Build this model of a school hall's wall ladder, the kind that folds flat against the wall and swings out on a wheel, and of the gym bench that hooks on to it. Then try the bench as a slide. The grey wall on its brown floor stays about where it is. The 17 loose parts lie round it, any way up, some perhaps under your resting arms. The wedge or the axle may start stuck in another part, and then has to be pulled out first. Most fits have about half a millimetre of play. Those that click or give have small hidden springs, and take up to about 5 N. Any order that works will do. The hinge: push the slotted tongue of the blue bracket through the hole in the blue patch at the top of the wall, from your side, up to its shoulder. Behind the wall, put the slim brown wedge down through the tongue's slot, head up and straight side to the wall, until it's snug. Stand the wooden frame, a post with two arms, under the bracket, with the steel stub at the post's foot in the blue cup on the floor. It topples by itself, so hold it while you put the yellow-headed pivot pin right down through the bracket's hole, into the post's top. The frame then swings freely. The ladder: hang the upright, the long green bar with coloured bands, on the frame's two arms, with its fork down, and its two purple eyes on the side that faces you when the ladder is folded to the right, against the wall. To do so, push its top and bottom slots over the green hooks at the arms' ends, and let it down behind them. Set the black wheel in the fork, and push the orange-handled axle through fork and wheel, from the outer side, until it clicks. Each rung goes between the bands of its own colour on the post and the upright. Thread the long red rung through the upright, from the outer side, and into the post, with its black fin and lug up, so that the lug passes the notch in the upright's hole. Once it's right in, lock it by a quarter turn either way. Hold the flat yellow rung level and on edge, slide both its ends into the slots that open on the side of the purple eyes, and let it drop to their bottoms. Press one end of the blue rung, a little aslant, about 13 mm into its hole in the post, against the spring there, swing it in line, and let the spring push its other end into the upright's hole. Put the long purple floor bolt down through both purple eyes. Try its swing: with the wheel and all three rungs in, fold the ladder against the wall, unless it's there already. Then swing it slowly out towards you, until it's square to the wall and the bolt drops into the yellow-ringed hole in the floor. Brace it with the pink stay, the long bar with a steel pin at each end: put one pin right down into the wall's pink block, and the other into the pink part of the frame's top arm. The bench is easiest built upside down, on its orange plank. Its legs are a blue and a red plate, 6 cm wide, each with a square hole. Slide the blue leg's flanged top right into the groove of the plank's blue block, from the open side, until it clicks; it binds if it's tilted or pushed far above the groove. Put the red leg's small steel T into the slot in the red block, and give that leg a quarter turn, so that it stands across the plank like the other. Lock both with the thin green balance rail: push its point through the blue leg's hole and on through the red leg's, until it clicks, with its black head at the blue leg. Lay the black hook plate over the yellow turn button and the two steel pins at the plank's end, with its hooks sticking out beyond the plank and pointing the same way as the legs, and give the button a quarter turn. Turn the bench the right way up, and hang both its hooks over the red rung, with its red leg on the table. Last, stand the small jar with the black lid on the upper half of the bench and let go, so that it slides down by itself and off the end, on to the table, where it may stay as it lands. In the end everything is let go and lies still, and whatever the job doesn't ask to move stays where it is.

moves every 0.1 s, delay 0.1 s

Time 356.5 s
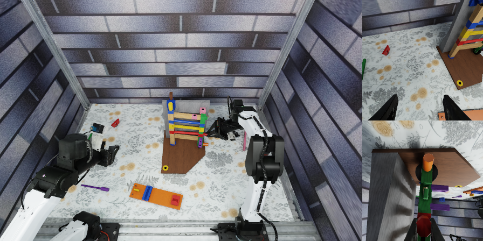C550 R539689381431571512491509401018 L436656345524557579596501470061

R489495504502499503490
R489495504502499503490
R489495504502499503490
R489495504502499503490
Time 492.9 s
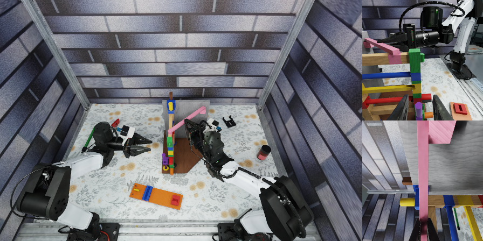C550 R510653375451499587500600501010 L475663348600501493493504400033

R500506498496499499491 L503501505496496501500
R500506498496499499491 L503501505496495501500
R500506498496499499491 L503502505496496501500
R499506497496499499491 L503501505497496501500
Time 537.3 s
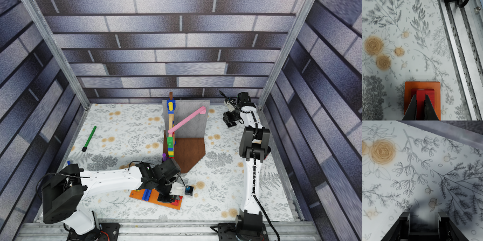C550 R579718433483587547594500534058 L504708309548587489476501403010

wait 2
L500501499
hold
L500501499500501500490
L499501498
L499501499
L499502499
L499503499
L499504499500501501490
L498505499
L498506498
L498505499
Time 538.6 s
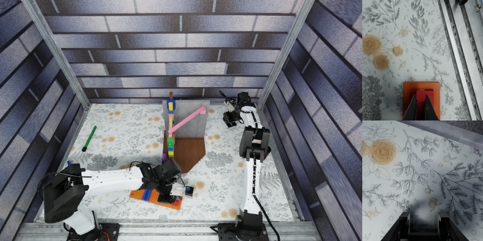C550 R579718433483587547594500534058 L503709309548587488476500403010

L498506499
L498508499
L498509499500501501490
L497510499
L497510498
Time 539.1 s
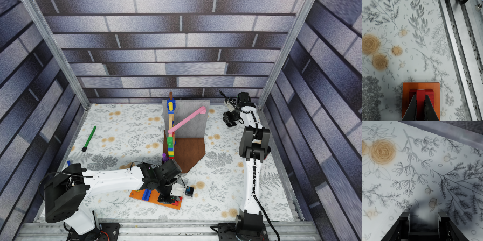C550 R579718433483587547594500534058 L503710309547587488476499403010

L497510499
L496509498501500501490
L497508499
L497507499
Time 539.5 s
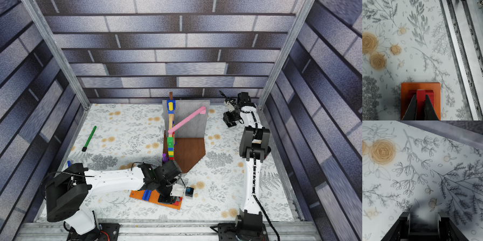C550 R579718433483587547594500534058 L503711309547588488476500403010

L497506499
L497506499
L497506499
L497506498
L497506498
L497506498
L497506499
L496506499
L497504499
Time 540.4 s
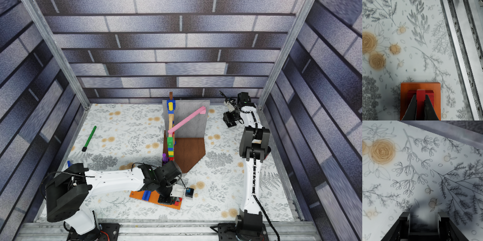C550 R579718433483587547594500534058 L503712309546588489476500403010

L497504499
L497504499
L497504499
L497504499
L497504499
L500500500
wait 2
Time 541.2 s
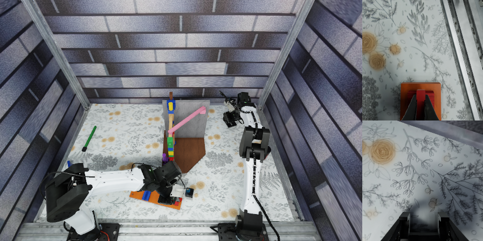C550 R579718433483587547594500534058 L503712309547588489476500403010

hold
L500501502500494500490
L500502504499487501490
L499502505500483500490
L498502506500480500490
L498502506501479501490
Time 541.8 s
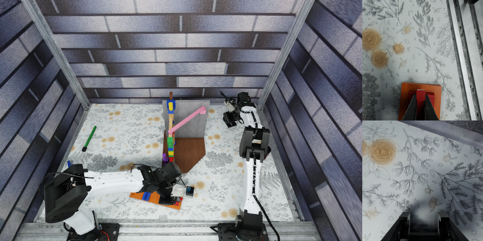C550 R579718433483587547594500534058 L504712309549587494488500401010

L497503507500478501490
L497503506500477502490
L496503507500477501490
L495503506500477502490
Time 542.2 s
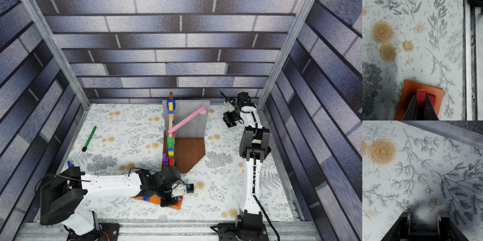C550 R579718433483587547594500534058 L504712310549587503507500400010

L494503506500477502490
L494503506500476502490
L493503506500476501490
L493503506500476501490
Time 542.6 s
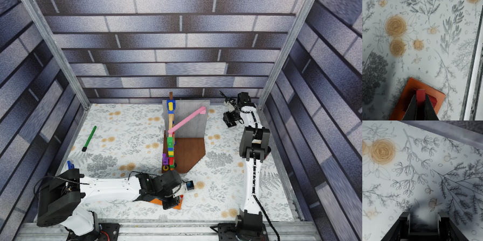C550 R579718433483587547594500534058 L504712311547587513527500404010

L492503506500476501490
L492503505500476502490
L491503505500476502490
L491503505500477502490
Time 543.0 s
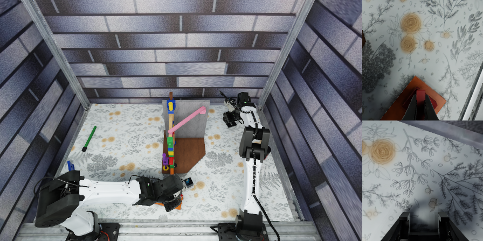C550 R579718433483587547594500534058 L504711312544587523547500412010

L491503505500477502490
L491503505499477502490
L492503505499477503490
L492503504499477503490
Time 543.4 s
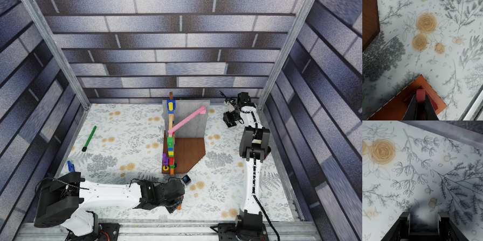C550 R579718433483587547594500534058 L503711312539587531564499423010

L492503504499478503490
L491503504500478503490
L491503504500478503490
L491503503500478503490
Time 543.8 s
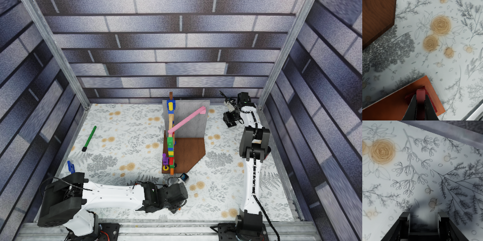C550 R579718433483587547594500534058 L502711313532587538578499437010

L491503503499478503490
L491503503499478503490
L491503503500478503490
L490502502500479503490
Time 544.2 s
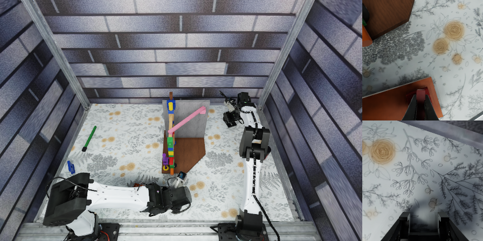C550 R579718433483587547594500534058 L502711313524587543588499453010

L489502502500479504490
L490502502500481504490
L492501502500483504490
L493501502500487503490
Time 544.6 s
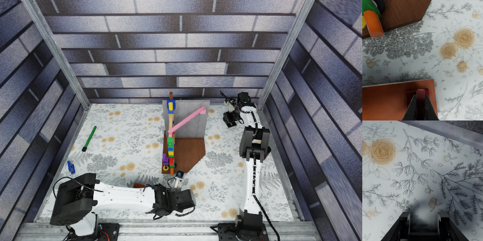C550 R579718433483587547594500534058 L501711313516587546595498470010

L494501502501490503490
L494501502501494503490
L495501502501496503490
L495501502501497503490
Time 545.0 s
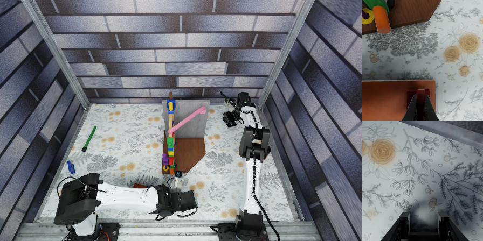C550 R579718433483587547594500534058 L501711313514587547597498476010

L495501502501498504490
L495501502501499504490
L495501502501499504490
L495501502501499504490
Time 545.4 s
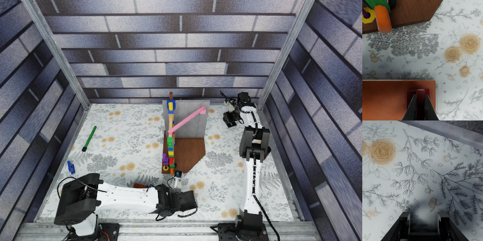C550 R579718433483587547594500534058 L501711313513587547597498477010

L495501502501499504490
L495501502501499504490
L495501502501499504490
L495501502501499504490
L495501502501499504490
L495501502501499503490
L495501502
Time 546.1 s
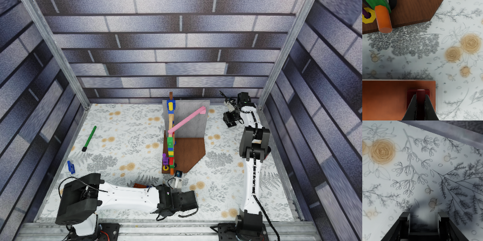C550 R579718433483587547594500534058 L501711313512587547597499477010

L495501502
L495501501
L495501502
L495501502
L495501502
L495501501
L495501502
L496501501
L496501501
L496501501
L496501501
L496501501
L496501501
L497500501
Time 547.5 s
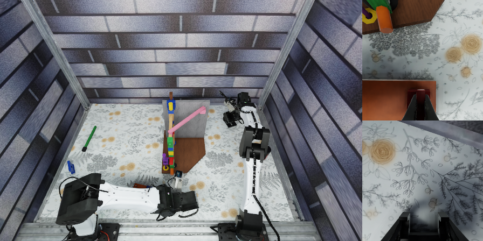C550 R579718433483587547594500534058 L501711314511587548598500478010

L498499500500501500490
L500498500
L501497500
L503496499500502498490
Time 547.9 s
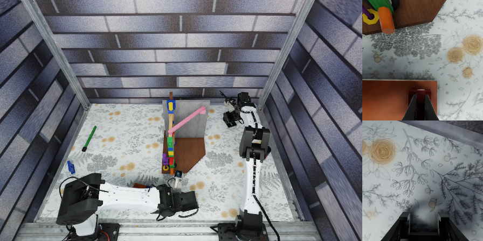C550 R579718433483587547594500534058 L501711314510587548597501478010

L504495499500503497490
L504495499500502497490
L504495500500502497490
L504495500500502497490
L504495499500502497490
L504495499500502497490
L504495499500502497490
L503495500500502497490
L504495500500502497490
L504495500500502497490
L504495499500502497490
L504495499500502497490
L504495499500501497490
L504495500500501497490
L503495500500501497490
L503495500500501497490
L504495500500501497490
L504495499500501497490
L503495499500501497490
L504495500500501497490
L504495500500501497490
L504495500500501497490
L503495500500501497490
L504495499500501497490
L504495500500501497490
L504495500500501497490
L502498500500501498526
L500500500500500500526
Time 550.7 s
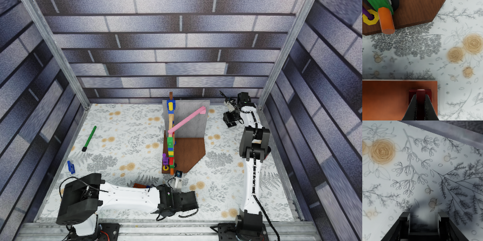C550 R579718433483587547594500534058 L501711314510587548597501477014

L500500500500500500521
hold
L502499500
L503499501
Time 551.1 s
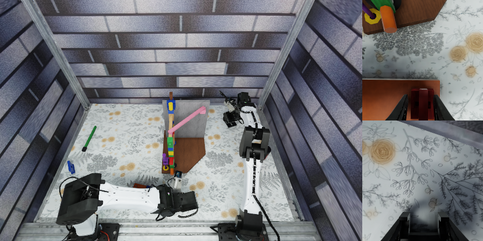C550 R579718433483587547594500534058 L500712314509587548597502477035

L503499501
L503499501
L499493497500499500500
L495488493
L494478488498500501500
L496468484497501499500
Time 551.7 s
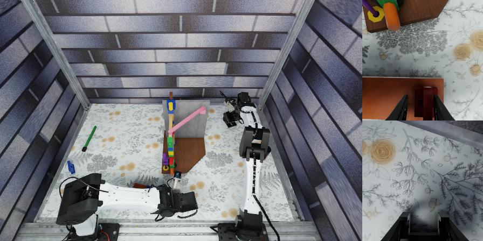C550 R579718433483587547594500534058 L497712312505588547597507477035

L491457488493503495500
L483452492488504492500
L468455500483508490500
L456462507479511489500
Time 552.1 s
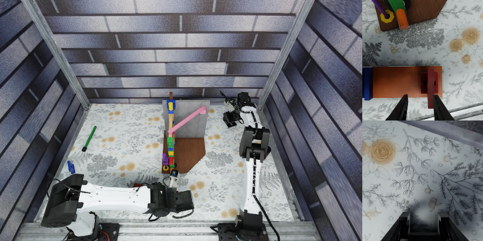C550 R579718433483587547594500534058 L493698311513590541597498474035

L445477513480516489500
L444487513481521487500
L448498512486524486500
L454503512491526484500
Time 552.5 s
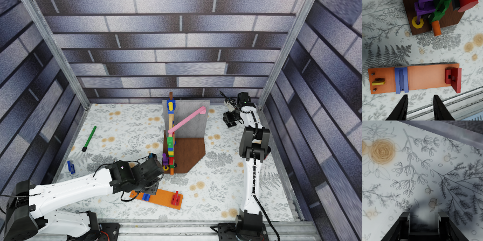C550 R579718433483587547594500534058 L470693320523594523595484472035

L460508512497526484500
L463509515502525484500
L463509518507522484500
L462508523511520484500
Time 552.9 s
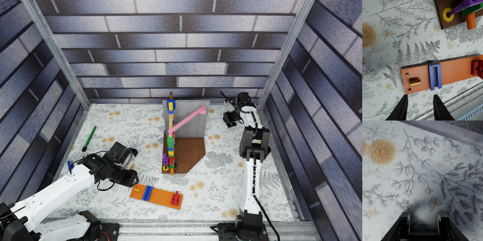C550 R579718433483587547594500534058 L450699326533593514590473465035

L461507524514517486500
L462506526515515487500
L465505525515513489500
L466504526515511490500
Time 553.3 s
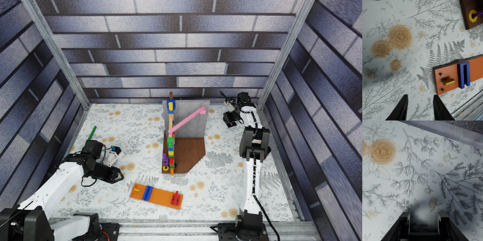C550 R579718433483587547594500534058 L432704332541590517586468461035

L471502525516510491500
L473500525516509492500
L479496526516508493500
L482493526515507494500
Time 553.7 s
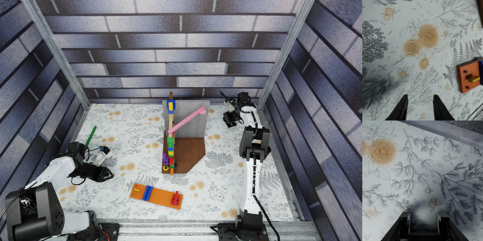C550 R579718433483587547594500534058 L420709336546587520584465458035

L490490524514506495500
L495490520512504495500
L499489517510503495500
L500489515509502495500
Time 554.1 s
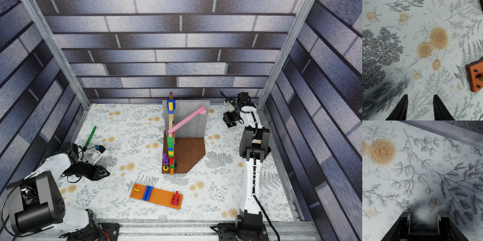C550 R579718433483587547594500534058 L416710339548585522582466454035

L501489515509502496500
L502489514508501496500
L502489514508501496500
L502489514508501496500
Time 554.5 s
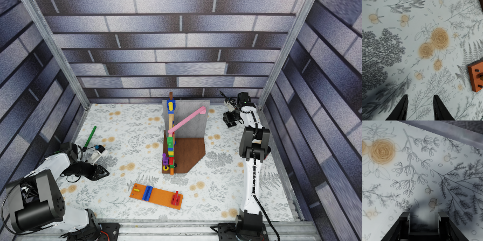C550 R579718433483587547594500534058 L416710339548585523582467453035

L502489514508501496500
L502489514508501496500
L502489513508501496500
L502489513508500496500
L502489513508500496500
L502489513508500496500
L503489513507500495500
L503489513507500495500
L502490511507501496500
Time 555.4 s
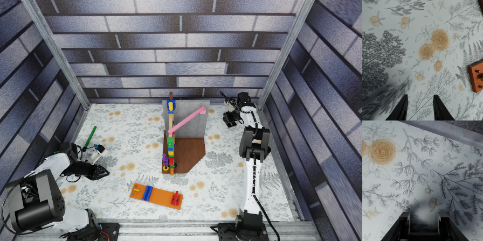C550 R579718433483587547594500534058 L416710340549584524581467452035

L502491510506501497500
L502492509505501497500
L502492509505501497500
L502492509505500497500
L503492508505500497500
L503492508505500497500
L503492508505500497500
L503492508505500497500
L503492508505500497500
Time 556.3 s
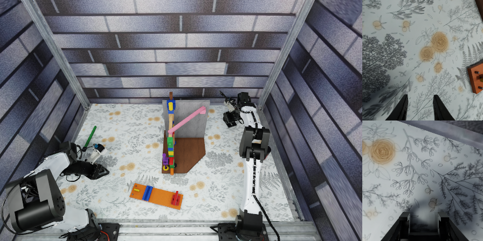C550 R579718433483587547594500534058 L416709341549583525581467452035

L502493507504500497500
L501494506503500498500
L500496504
L500497502
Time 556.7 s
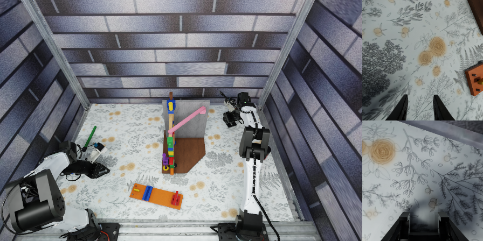C550 R579718433483587547594500534058 L416708342551582527580466451035

L500498502
L499498501
R500493496497501500490 L499498501
R500487491495501500490 L499498501
R502477486493500500490 L499499501
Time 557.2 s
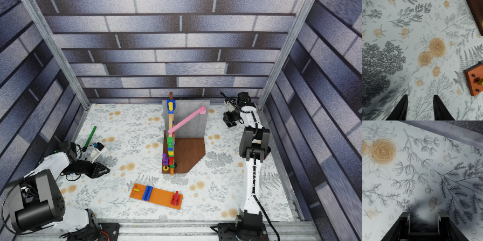C550 R579716433483587547594500534058 L416708342551581527580466451035

R504473479491500499490 L499498501
R508468463487499499490 L500499501
R510467448483497500490 L500499501
R505453435483495501490
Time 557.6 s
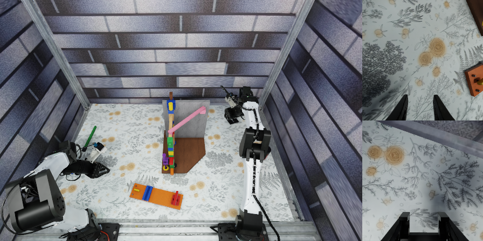C550 R579709427482591538593503535058 L416708342551581528580466451035

R499428432488493501490
R481408437496490502490
R466404439500487503490
R451417442501484505490
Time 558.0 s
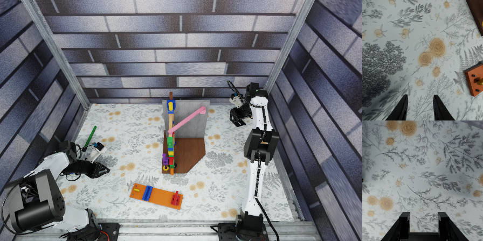C550 R580687411481593532592505540058 L416708342551581528580466451035

R441430445501482506490
R435441446501481507490
R435443447503481507490
R435443446505481507490
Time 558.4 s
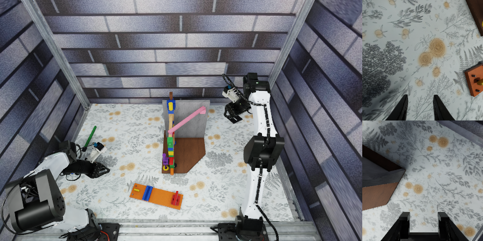C550 R562668398472591531583506556058 L416708342551581528580466451035

R435442447508481508490
R434445445509481508490
R434449445509480509490
R434453444509480509490
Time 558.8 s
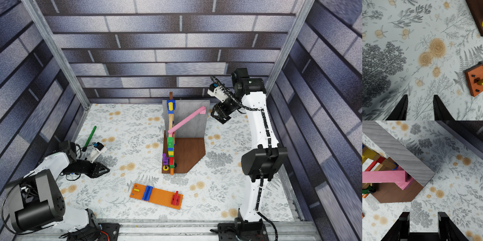C550 R541651383461586533569504572058 L416708342551581528580466451035

R435456445509479510490
R436460443509479510490
R437461444510479511490
R436465443509480511490
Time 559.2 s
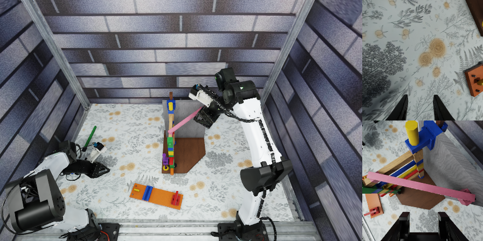C550 R519640367447580530550501586058 L416708342551581528580466451035

R436468444509480512490
R433475445507481512490
R432481447506482512490
R429492451504484511490
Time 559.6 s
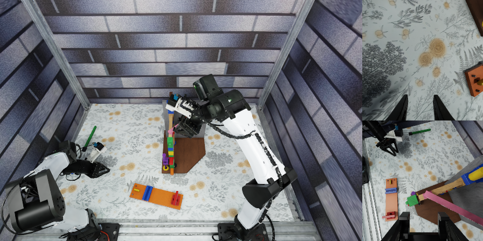C550 R497635348435573520528498596058 L416707342551581528580466451035

R428501456503487509490
R429515464501491506490
R430525471501495504490
R432544481499499500490
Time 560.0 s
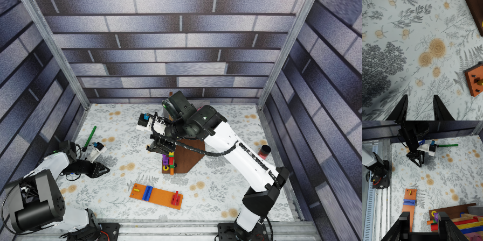C550 R474639332429570508510499599058 L416707342551581528580466451035

R433558487498502497490
R440566493499505496490
R445568496500507496490
R455569498501509496490
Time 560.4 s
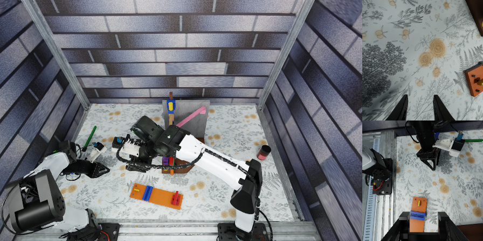C550 R455663325436577503508503600058 L416707342551581528580466451035

R459570500502510496490
R469569501502510495490
R475566503502509495490
R483558504502509496490
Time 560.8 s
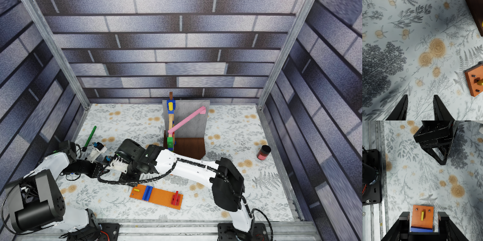C550 R445688323445583506515502599058 L416707342551581528580466451035

R488551504503508497490
R492541503503507498490
R494534503502505499490
R496524503502504499490
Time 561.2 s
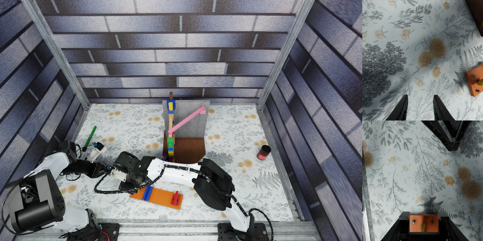C550 R444704323450586509520501598058 L416707342551581528580466451035

R498517502501503500490
R499510501
R499507500
R499506500
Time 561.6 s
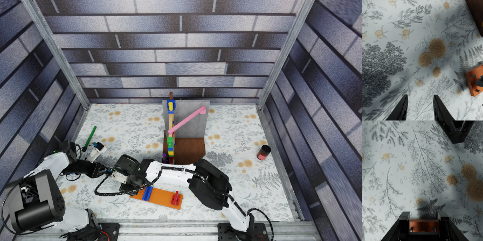C550 R443707323451586510521500598058 L416707342551581528580466451035

R500506499
R501507499
R501507499
R501506499
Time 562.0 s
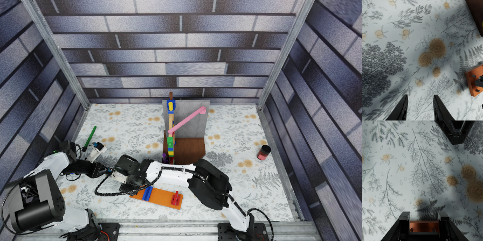C550 R443707323450586511521500598058 L416707342551581528580466451035

R501506499
R501505499
R501506499
R501506499
R501506499
R501506499
R501506499
R501505499
R500503499
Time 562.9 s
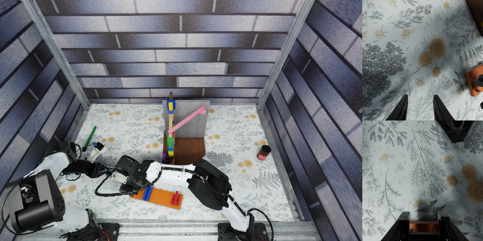C550 R443709323450586511522500598058 L416707342551581528580466451035

hold
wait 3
R501501499
R502503499500500499490
R502504499
